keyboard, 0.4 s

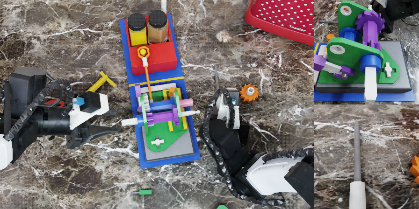R 154 841 303, 4 52 85, 100 -1 -4, 29. L -105 727 240, 88 45 14, 16 0 -99, 38. Camera 853, -1 93 36, 100 1 0

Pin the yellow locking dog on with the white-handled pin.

R> f1 x1
